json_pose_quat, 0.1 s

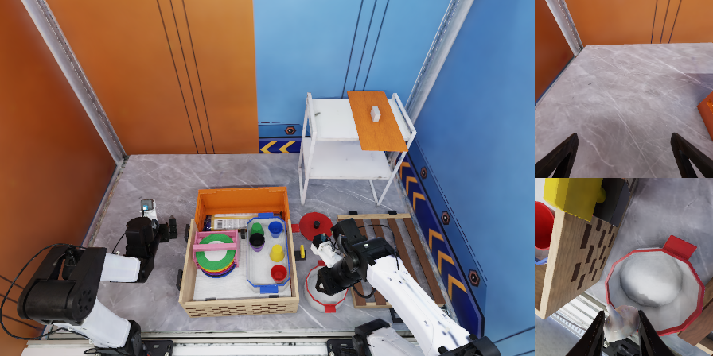R 152 -204 105, 7 33 -94, 43 -86 -27, 34. L 383 320 82, 90 16 -41, 13 -99 -9, 97. Camera -140 -52 891, 65 0 -76, -1 -100 -1
{"right": {"position": [0.152, -0.204, 0.105], "rotation": [0.154, -0.963, -0.212, -0.071], "gripper": 0.034}, "left": {"position": [0.383, 0.320, 0.082], "rotation": [0.075, -0.839, -0.030, -0.538], "gripper": 0.097}}

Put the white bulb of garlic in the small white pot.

{"right": {"position": [0.164, -0.208, 0.106], "rotation": [0.148, -0.965, -0.188, -0.110], "gripper": 0.031}}
